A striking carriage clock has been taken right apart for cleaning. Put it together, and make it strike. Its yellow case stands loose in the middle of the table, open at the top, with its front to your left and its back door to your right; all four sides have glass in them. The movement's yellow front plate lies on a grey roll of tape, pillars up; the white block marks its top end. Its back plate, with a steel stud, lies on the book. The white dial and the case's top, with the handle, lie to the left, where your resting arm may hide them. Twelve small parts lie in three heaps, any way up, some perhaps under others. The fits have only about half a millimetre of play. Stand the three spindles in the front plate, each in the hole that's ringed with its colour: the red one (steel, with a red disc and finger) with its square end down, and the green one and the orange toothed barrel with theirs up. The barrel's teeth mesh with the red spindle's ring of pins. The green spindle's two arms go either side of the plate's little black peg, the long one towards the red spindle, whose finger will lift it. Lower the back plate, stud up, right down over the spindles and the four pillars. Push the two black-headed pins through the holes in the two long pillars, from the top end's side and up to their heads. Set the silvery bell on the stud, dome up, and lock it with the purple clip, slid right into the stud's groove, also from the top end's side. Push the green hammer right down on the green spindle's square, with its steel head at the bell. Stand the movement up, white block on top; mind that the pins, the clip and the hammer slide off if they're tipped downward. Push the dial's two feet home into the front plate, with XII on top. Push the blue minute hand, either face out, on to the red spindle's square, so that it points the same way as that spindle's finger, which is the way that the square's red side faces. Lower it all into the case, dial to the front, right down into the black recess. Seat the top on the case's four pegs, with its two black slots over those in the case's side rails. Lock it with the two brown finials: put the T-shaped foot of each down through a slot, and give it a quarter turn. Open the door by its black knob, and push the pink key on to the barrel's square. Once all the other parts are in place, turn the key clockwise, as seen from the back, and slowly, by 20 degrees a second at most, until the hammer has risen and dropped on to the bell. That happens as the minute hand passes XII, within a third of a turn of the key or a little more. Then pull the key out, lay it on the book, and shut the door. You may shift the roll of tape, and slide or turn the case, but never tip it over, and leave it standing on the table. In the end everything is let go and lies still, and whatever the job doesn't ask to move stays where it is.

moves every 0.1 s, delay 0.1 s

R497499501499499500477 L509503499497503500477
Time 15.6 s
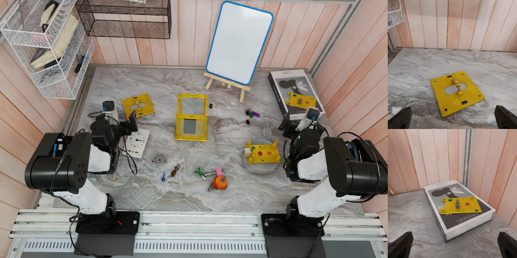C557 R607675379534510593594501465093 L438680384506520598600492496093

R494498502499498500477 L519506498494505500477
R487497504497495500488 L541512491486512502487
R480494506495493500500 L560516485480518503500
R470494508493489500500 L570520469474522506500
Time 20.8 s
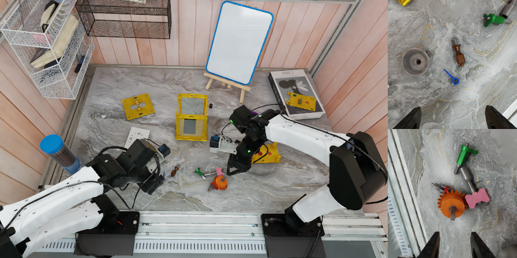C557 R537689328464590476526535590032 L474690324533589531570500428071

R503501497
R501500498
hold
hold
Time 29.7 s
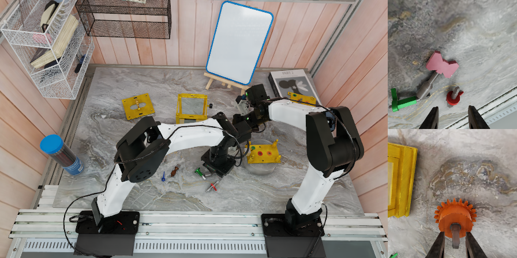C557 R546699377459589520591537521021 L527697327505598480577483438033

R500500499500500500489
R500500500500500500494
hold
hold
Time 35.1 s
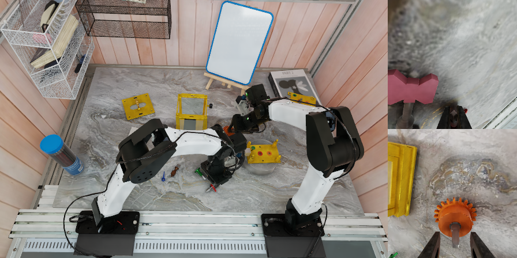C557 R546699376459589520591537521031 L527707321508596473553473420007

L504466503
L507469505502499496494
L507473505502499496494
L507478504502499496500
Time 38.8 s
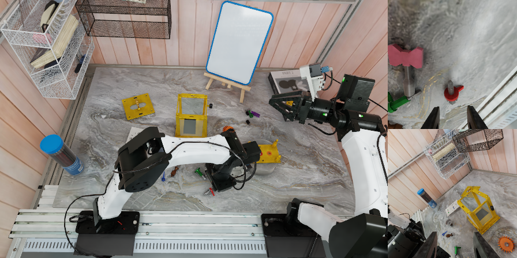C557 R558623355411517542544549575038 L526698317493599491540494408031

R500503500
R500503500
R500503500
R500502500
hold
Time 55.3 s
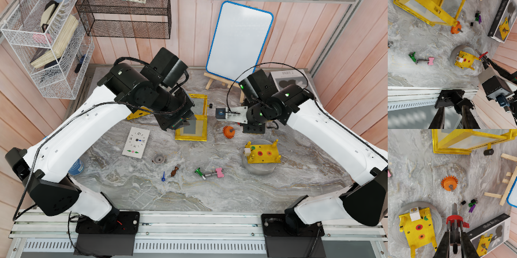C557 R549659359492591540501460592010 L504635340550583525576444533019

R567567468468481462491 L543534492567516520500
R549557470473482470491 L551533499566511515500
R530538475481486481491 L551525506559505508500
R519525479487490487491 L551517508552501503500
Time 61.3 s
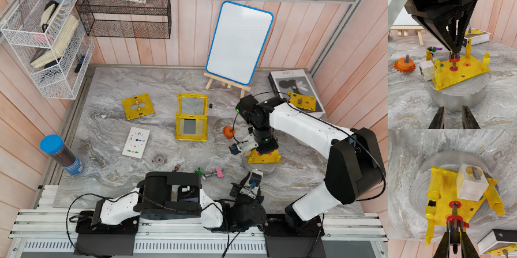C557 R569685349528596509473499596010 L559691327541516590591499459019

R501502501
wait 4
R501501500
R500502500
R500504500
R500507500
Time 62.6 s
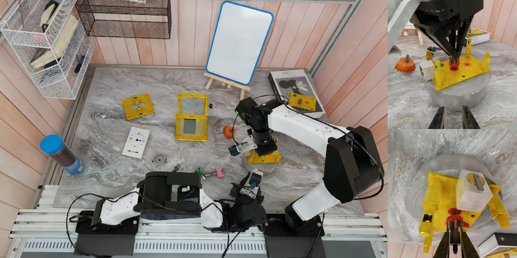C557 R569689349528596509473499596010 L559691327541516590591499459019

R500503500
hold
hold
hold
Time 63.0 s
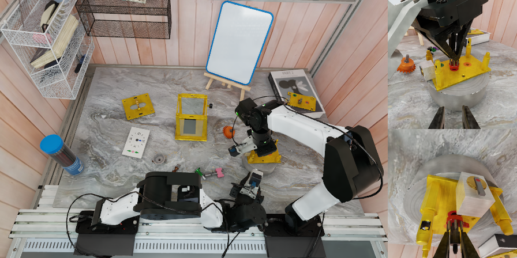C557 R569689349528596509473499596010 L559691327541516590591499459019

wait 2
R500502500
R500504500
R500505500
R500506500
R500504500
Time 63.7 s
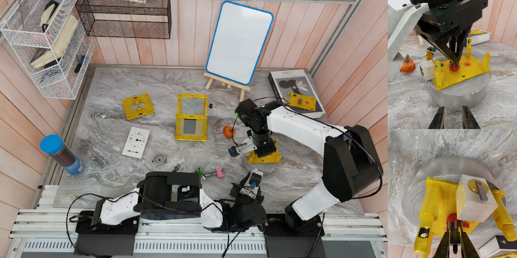C557 R569691349528596509473499596010 L559691327541516590591499459019

R500502500
hold
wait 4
R500501500500500500514
hold
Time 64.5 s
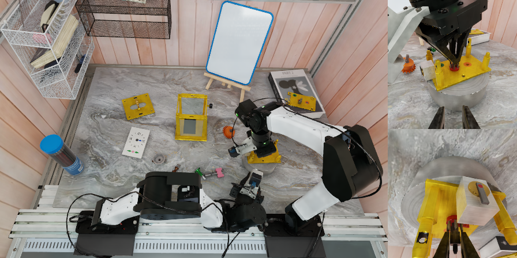C557 R569691349528596509473499596011 L559691327541516590591499459019

hold
R500499500500500500489
R499498500500500500488
R500498500500500500493
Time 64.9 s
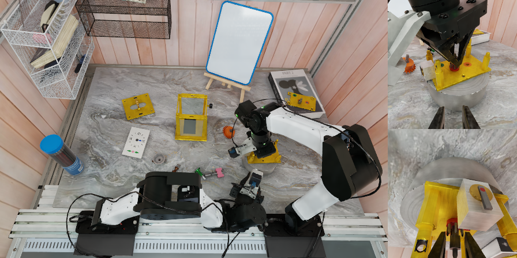C557 R569692349528596508473499596018 L559691327541516590591499459019

R500498500500500500494
R500498500500500500494
R500498500500500500516
R500498500500500500516
R500498500500500500511
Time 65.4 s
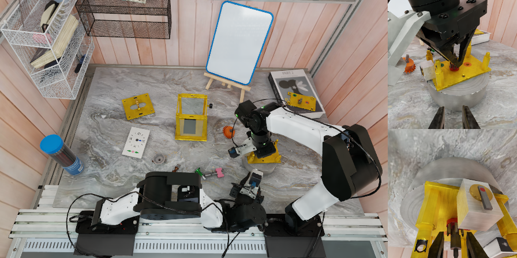C557 R569692349528596508473499596028 L559691327541516590591499459020

R500498500
R499498500
R499498501
R499498501
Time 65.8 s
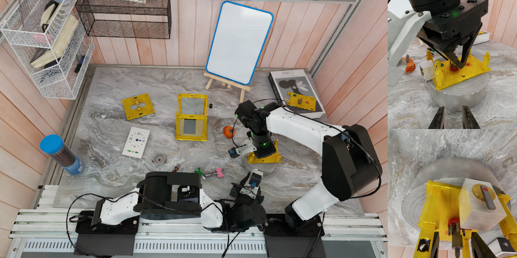C557 R570692348528596508473500596033 L559691327541516590591499459020

R499498501
hold
hold
R497496500
R496492499501499500500
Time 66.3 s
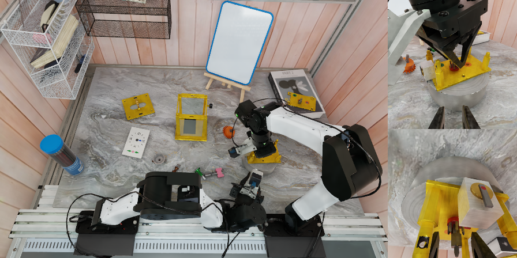C557 R570692349528596508473500596033 L559691327541516590591499459020

R494482498
R492474497
R481460497505503506500 L495497500497500499515
R472449498510507511500 L489494501493501497515
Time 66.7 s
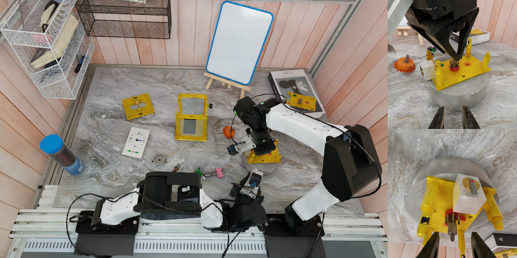C557 R567686350528596509473499596033 L558691327541516590591499459023

R459438499515513520500 L472489503480500492508
R449431500517517528500 L459477505469499484500
R443430500516520534500 L446472506454490477500
R440430501514520537500 L435481510443481475500
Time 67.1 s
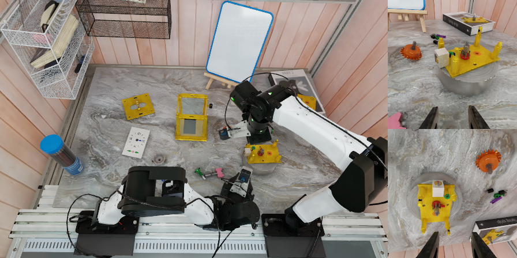C557 R554666352510596526484476596033 L549690326543531585590489459033

R438431502510520539500 L428503508436471479500
R437430504508518542500 L421523502431465486500
R440432506505516542500 L421534495431457491500
R441435508503514541500 L425529490432451492500
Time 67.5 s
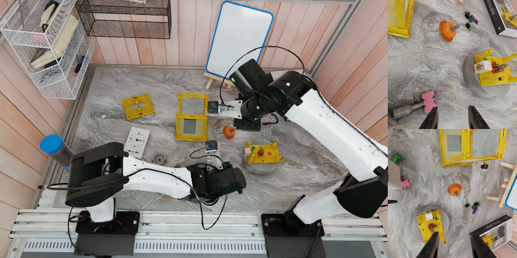C557 R537643353481590540512462592033 L530686333533567566589455502033

R451449508502510534500 L443524485445455494500
R458464508500507527500 L458520481457462495500
R471482506499504517500 L478514480473476497500
R478490506500502511500 L492509484484486498500
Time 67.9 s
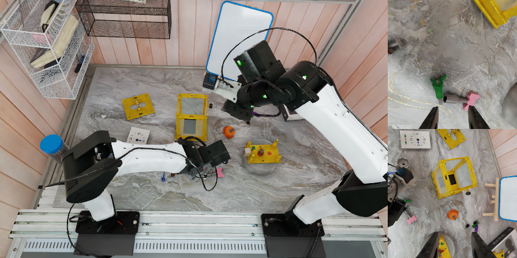C557 R526628355461580545532466588033 L513695333514593534574467559033

R483492505501501508500 L498504491492493498500
R485492505502500507500 L499500496496495499500
R485492506502499507500 L499497499498497499500
R485493506503499506500 L498497500498497500500
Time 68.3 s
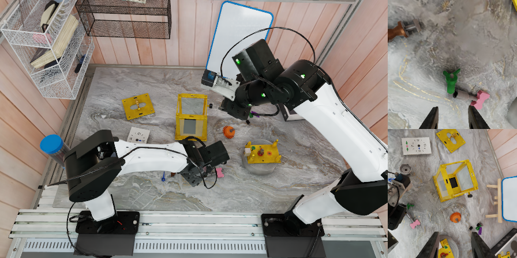C557 R525627355459579545535468588033 L512697330514595527569471567033

R487493505503499506500 L498497500
R491494504502500504500 L498497500
R495496503501500503500 L499496500
R498499502 L500496501
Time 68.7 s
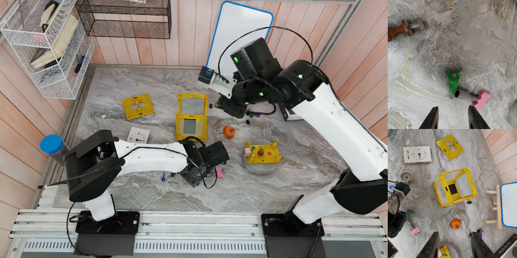C557 R522626356455577546536468588033 L512697330513596526568473568033

L500496502
L500498501
R502502500
R502502500
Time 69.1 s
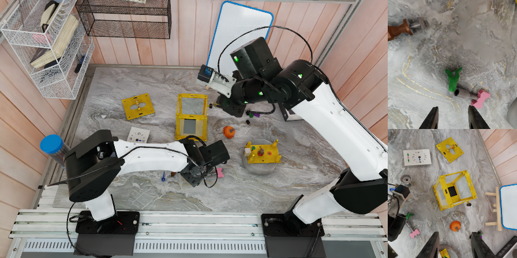C557 R521625356454576546536468588033 L512697330513596525568473568033

R502502500
R502502500
R502502500
R502502499
R501502499
R501502499 L500502503500500501500
R502501499 L500505505499500503500
R502502499 L500513507497501508500
R501502499 L499522506495503512500
R501502499 L498527504494504513500
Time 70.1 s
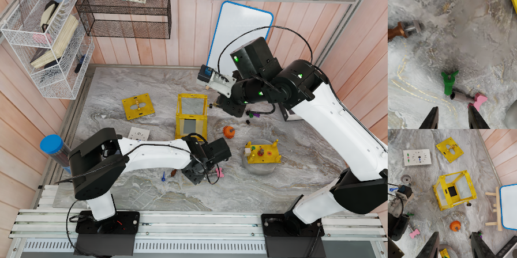C557 R521626356454576546536468588033 L513699332508597524568477570033

L495527502494504513500
L494521501496504509500
L495516500497504506500
L495511499498503503500
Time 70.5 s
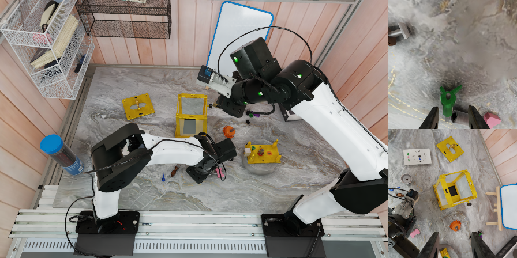C557 R521626356454576546536468588033 L513705334500598520570485570033

L496509499499503503500
L497508498499502502500
L497508498499502502500
L497507498499502502500
L497507498499502502500
L497507498499502502478
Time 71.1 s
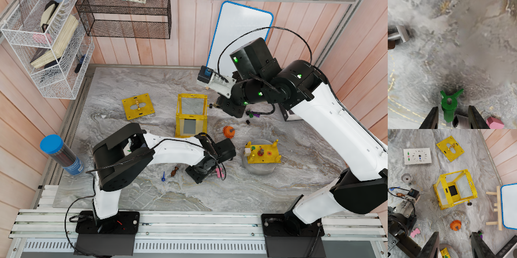C557 R521626356455576546536468588033 L513706334500598519571487569033

L497506498499502502478
L497505498500502501487
L497504498
L497504498
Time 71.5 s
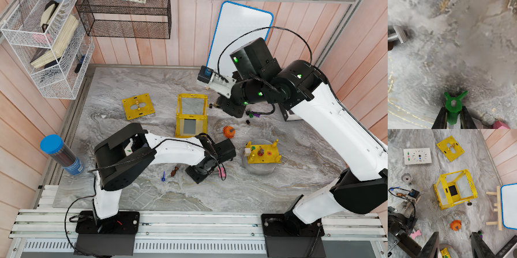C557 R521626356455576546536468588033 L513707334499598519572487568015

L497504498
L497504498500500501504
L497504498
L497504498
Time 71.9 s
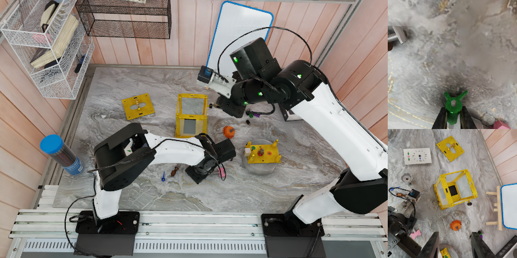C557 R521626356455576546536468588033 L513707334499598519572487568014

L497503498
L497503498
L497503498500500501490
L497504498
L497503498
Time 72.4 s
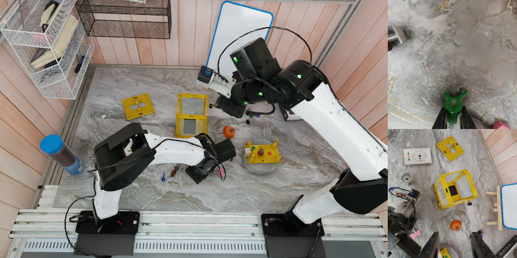C557 R521626356455576546536468588033 L513707334499598519572487568014

L497503498
L497503498
L497503498
L497504498
L497503498
L497503498
L497503498
L497504498
L497503498
L497503498
L497503498
L497503498
L497503498
L497503498
L497504498
L497503498500500501514
L497503498
L497503499500500501496
L499501499500500501489
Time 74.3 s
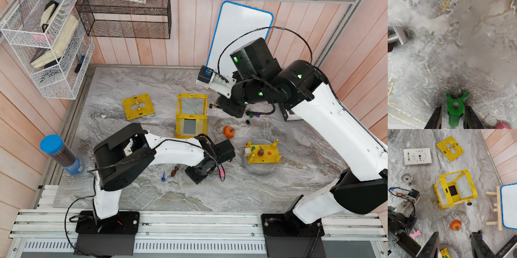C557 R521626356455576546536468588033 L512707334499598519572487568023

L499501499500500501494
hold
hold
hold
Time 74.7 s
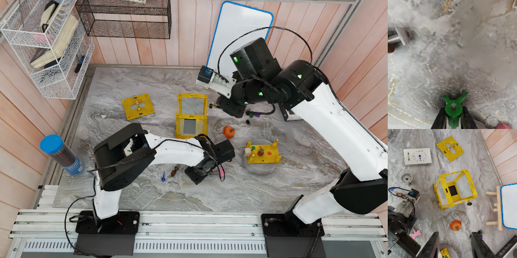C557 R521626356455576546536468588033 L512708333499598519572487568016

L499500500500500501519
L499500501500500501519
L498501499499500501511
L495502497498500502500
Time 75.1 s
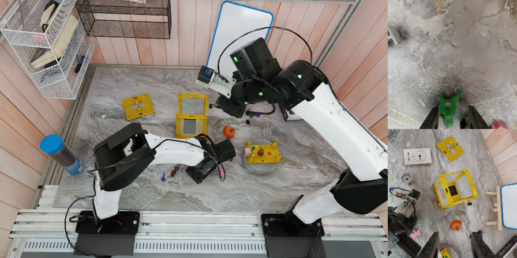C557 R521626356455576546536468588033 L513707334500598521572485568033

L496502496498500502500
L496502496498500502500
L496499495498500502500
L497496494498501502500
L497488492498501502500
L499479493
L503471494
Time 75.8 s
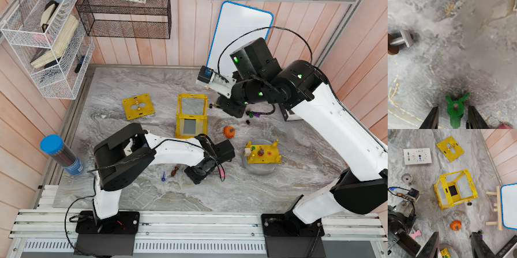C557 R521626356455576546536468588033 L511707333496598518572490568033

L510463496502500496500
L513463499503500494500
L513465500503499493500
L512472502503499493500
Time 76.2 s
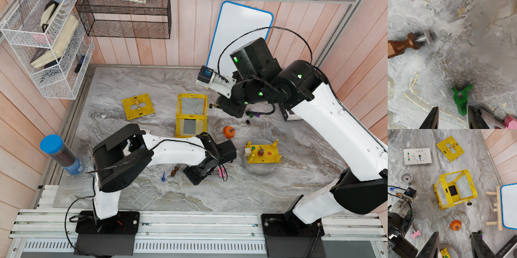C557 R521626356455576546536468588033 L510703331492598516574495567033

L511477503503499493500
L512479503503499492500
L513479504504499492500
L514479504504499491500
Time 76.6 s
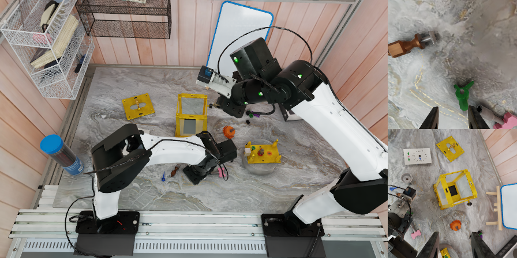C557 R521626356455576546536468588033 L509702330491598516574496567033

L514479504504499491500
L513481504504499492500
L511488503503499494500
L506497502
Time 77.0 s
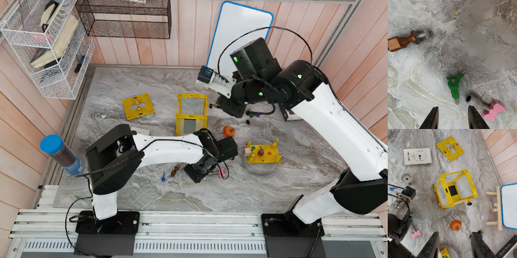C557 R521626356455576546536468588033 L511697331497598518573490568033

L502502501
L501502501
L501502501
L500502501
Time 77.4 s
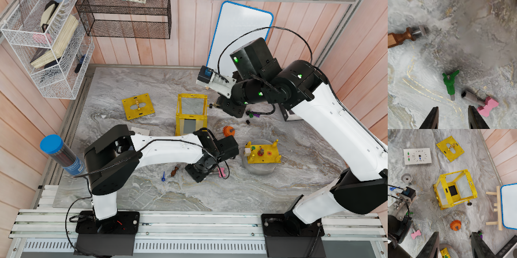C557 R521626356455576546536468588033 L512696331499598519572488568033

L499502500
L499502500
L498502500
L498502500
L498502500
L498502500
L498505501497499499494
L497508502495498497494
